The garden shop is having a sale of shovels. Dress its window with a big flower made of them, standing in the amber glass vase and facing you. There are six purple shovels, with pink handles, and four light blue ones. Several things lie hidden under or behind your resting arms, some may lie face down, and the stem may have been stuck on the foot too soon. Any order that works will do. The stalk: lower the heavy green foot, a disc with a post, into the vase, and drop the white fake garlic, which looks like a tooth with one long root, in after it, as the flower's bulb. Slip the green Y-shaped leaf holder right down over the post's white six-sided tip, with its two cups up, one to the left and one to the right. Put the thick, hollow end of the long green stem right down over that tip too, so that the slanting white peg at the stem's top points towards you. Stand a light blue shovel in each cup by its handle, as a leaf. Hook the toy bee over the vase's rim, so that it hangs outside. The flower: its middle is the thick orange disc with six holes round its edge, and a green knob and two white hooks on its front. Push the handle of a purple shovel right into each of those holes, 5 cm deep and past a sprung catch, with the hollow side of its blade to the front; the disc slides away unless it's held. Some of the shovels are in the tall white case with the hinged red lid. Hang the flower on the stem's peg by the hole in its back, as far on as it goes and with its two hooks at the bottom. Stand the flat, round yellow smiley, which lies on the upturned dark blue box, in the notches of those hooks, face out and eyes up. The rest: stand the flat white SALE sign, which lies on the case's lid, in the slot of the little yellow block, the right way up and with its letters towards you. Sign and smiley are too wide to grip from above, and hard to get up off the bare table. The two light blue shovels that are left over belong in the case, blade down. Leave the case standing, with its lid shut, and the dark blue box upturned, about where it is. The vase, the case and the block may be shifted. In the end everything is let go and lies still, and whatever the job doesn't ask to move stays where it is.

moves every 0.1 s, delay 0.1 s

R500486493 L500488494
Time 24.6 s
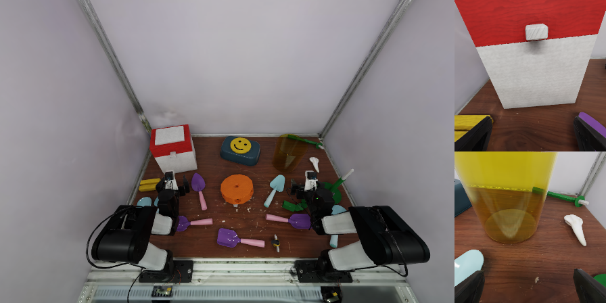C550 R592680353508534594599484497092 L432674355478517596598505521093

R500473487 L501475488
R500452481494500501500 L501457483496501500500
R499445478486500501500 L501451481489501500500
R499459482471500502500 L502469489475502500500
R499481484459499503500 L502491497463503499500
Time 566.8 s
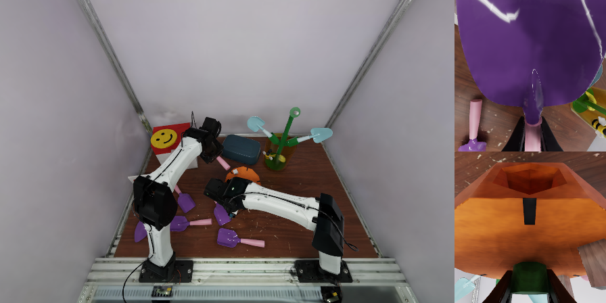C550 R518660334526564573405503531032 L485658372517591537571463559018

L500503500
L500503500
L500503500
L500503500
L500503500
L500503500
L500502500
L500502500
L500502500
L500502501
L500502500
L500502500
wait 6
L502502500501501502490
L505504499502503503490
L506504497503502503490
L508505495503502503490
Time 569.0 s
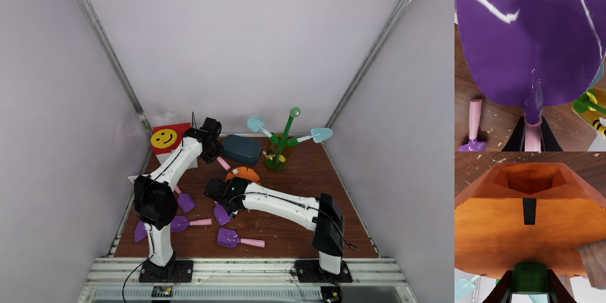C550 R518660334526564572405503531032 L485659372517592536571463560018

L506504496502502503490
L505498497503501501490
L504495497504500501490
L504496496504500501490
L505495494503500501490
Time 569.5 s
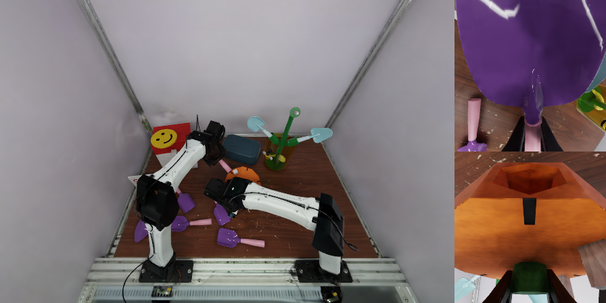C550 R518660334526564572405503531032 L488662370515592535573465558018

L505493494504500500490
L505491493504500499490
L505491493503500499490
L505489493503501499490
R499499501 L504488494503501499490
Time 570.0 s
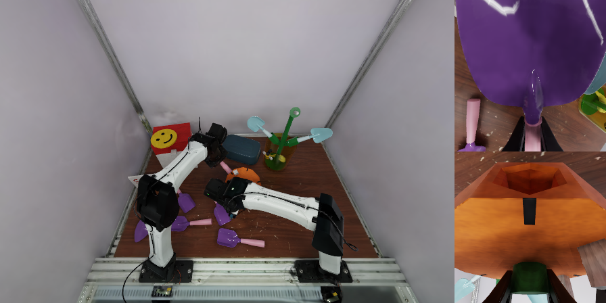C550 R518660334526565572405504530032 L488664370513592536573467559018

R499499501 L504488494503501499490
L505488494503501498490
L505488494503501498490
L504489494502502498490
L504492496
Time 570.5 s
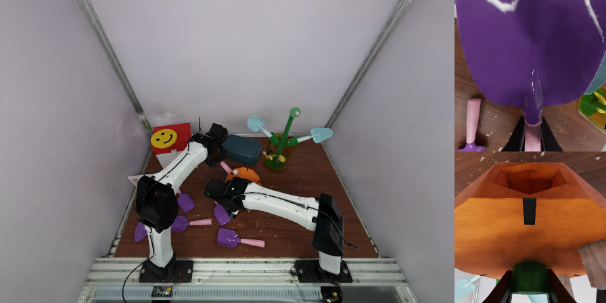C550 R518660334526565572405504530032 L488663369512592538573466559018

L503498497
L501502499
L498503500
R502500499 L497503501
R502500499 L497503502
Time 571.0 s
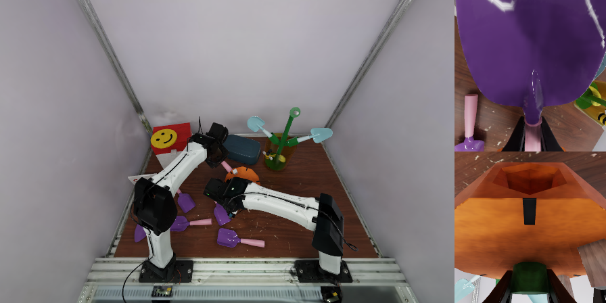C550 R517660334525564573405502531032 L490661368516591538574463557018

R502500499 L497502502
R502499499 L497501502
R502499499 L498501502
R502499499 L498501502
R502499499 L499501502
L499501502
hold
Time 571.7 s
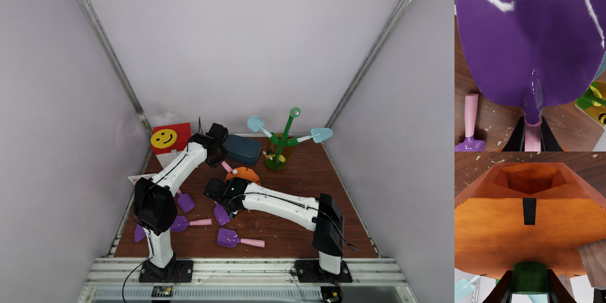C550 R518660334525564572405503531032 L490661367516591538574464557018

hold
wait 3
L502503499498500499490
L504505497496501497490
R500498501501501501490 L508507494495502497490
R499496502502501501490 L511507490495502496490
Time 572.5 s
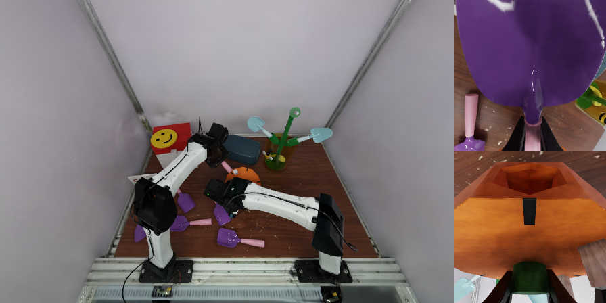C550 R518660334526564572405504531032 L490661367516591537574464557018

R499496503 L514507487495502496490
R498495503503501501490 L515508485495502496490
R498495503503501502490 L516509482495502497490
R498495504503500502490 L517508481496502497490
R496494505503500503490 L515507480496501497490
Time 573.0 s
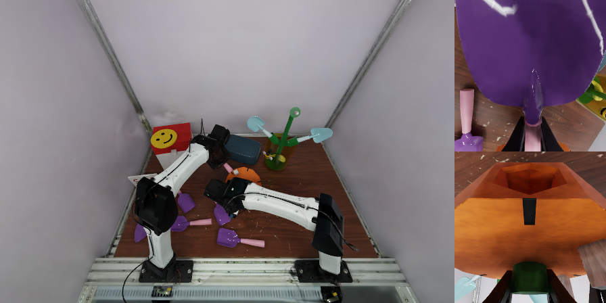C550 R519660334527564572405505531032 L494663365519592535574463556018

R495493506504501504490 L515506478496501498490
R492491507505501505490 L515505477495502498490
R491490508506501506490 L515505476495502498490
R490489509506501507490 L515505475494502497490
R488489510507501508490 L515505474494503497490
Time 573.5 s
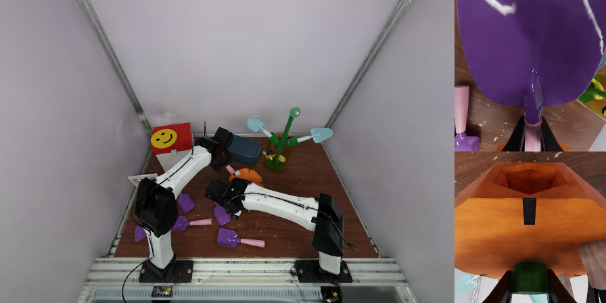C550 R521661333530564571405510531032 L496664364519591536574463556018

R487488511508501508490 L516505474494504497490
R487487511508501509490 L516505474493504497490
R487487511508501509490 L514504476493503497490
R488488511507501508490 L510504478494503497490
R488488510507501508490 L509503480494502497490
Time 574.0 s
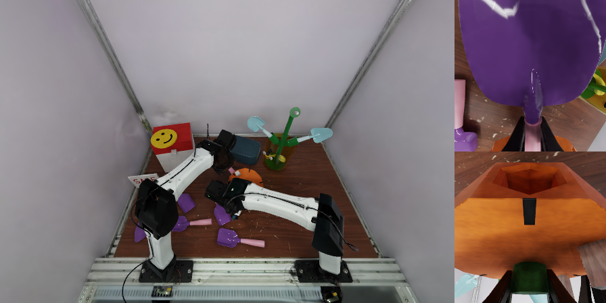C550 R521660333529564571405509531032 L499665361520592535574463556018

R488488510507501508490 L508503481494502497490
R489488510507501508490 L508503482494502498490
R489488510507501507490 L508503481494503498490
R490489509506501506490 L508503482494503498490
R492490508505501506490 L508502483495503497490
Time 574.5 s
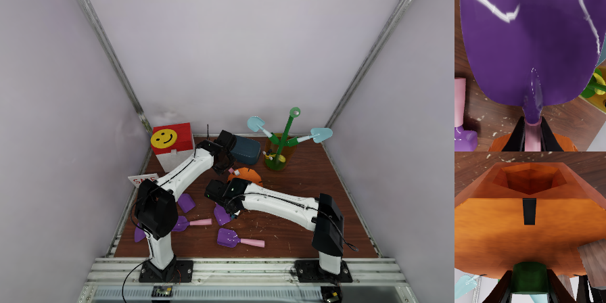C550 R520660333528563572405507531032 L499665360520592534574463556018

R492491507505501505490 L508503484495503497490
R492492507505501505490 L509505484494503497490
R492492507505501505490 L509505485494503498490
R492492507505501505490 L509505485494503498490
R497497502502500502490 L506504489495503498490
R502502498500500499490 L504503493497502499490
R502502498 L501502497498501500490
R502502498 L499501501500500501490
R502501498 L499501501500500501520
R502501498 L499501501500500500520
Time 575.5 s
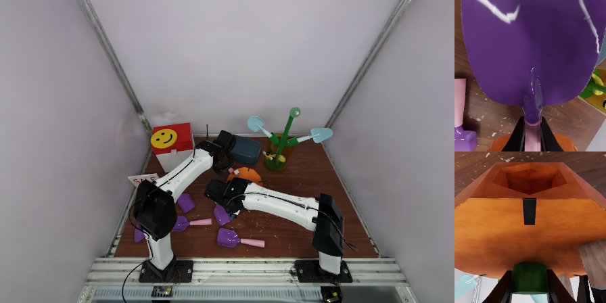C550 R520660334528563572405507531032 L499664360520591536573462556019

R502502498 L499501500500500500517
R506505495497500497490 L498501503
R507506493495500496490 L497500504
R507506493495500496490 L497499505
R506506494495500497490 L494488500
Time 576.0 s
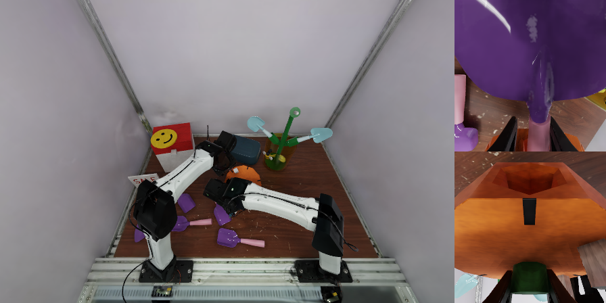C550 R518659335527561575405503532032 L499665359521592533574463556037

R504505495496499498490 L492478496
R502505496496499499490 L480465492501497501500
R502504497 L469452490502495500500
R500496500497500502490 L450449489503490500500
R498488503497501506490 L433455489503486500500
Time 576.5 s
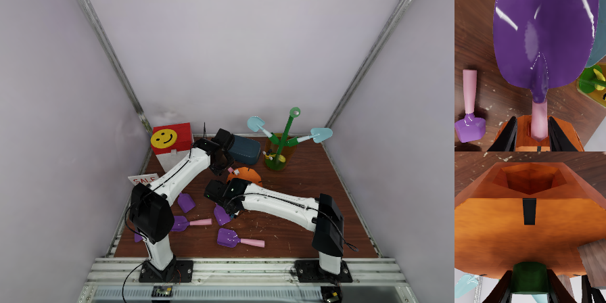C550 R519660334528562573405505532032 L497661356520593532574464557037

R492490510496502515490 L424465484501483501500
R486493516495503524490 L423476478499482502500
R481500524495503532490 L431486473497484502505
R475506528496502537490 L437491472497485503505
R469509529497499540490 L451507480495491507500
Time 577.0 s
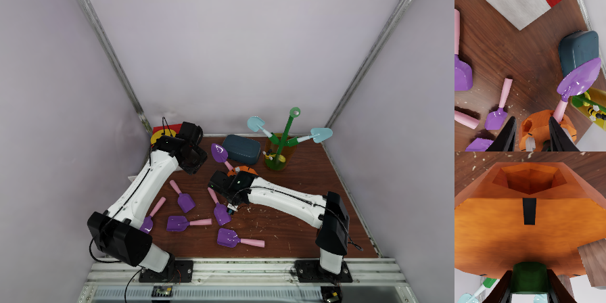C550 R519660337519572566407491536032 L467645350512591539558461572040

R463509530498496542490 L463522489493496511500
R458500533501494545490 L469545498487503519500
R456490535505492547490 L468560502483507524500
R457478536509489548490 L464569503480510528500
R459468536513487548490 L461569500479512529500
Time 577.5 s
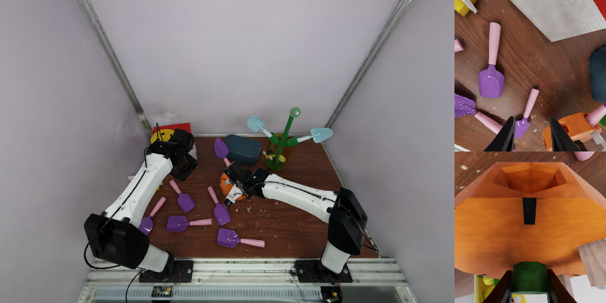C550 R516669344493580560417462540032 L456654345500596530560476577041

R462459534517485547490 L462557498482513527500
R465451532520483547490 L464547497484513524500
R470446527524481546490 L467537495486511521500
R475441523528479545490 L470531495487510518500
R483441515533478542490 L477519497492507513500
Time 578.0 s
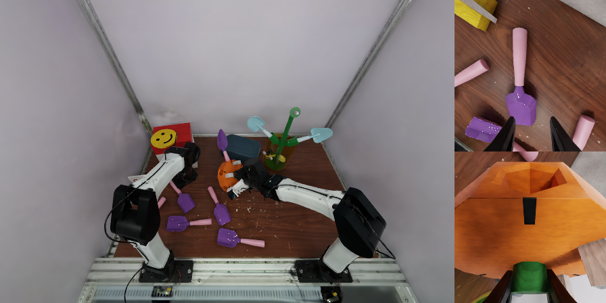C550 R513672353453562562440426529032 L445678343474596505573516566041

R488441508537476541490 L483510499495504509500
R494453498538477536490 L488503500498502507500
R497465491538478532490 L490502501498501505500
R496483488533482525490 L490503500498500505500
R497496486527485519490 L491503500498500504500
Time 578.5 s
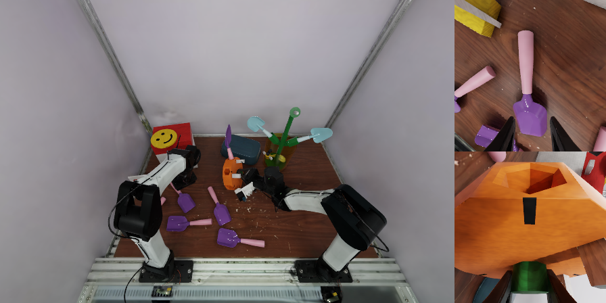C550 R516674355428529563465406503032 L442680342468595502575524562041

R495484489523489515490 L492503500499500504500
R493471494519492512490 L495501500
R494471495515493509490 L497500500
R494472497513494508490
R495476497512495507490
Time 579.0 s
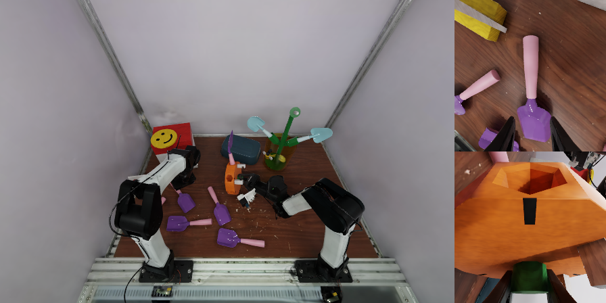C550 R516677353421515560475404490032 L440681343464593502574527561041

R496479498511496506490
R497481499510497506490
R498483500509498505490
R499484501507499504490
R500485501506500503490
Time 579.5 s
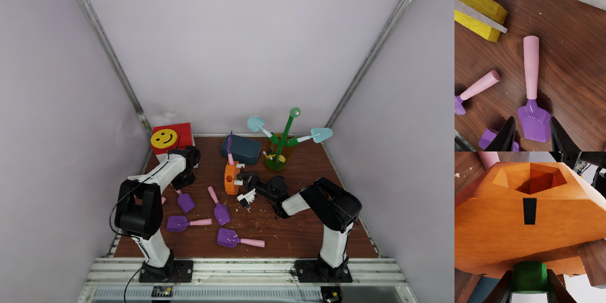C550 R515675352419509557478404484032 L440681343464593502574527561041

R500488501504500503490
R500492501503500502490
R500495501
R500498501
hold
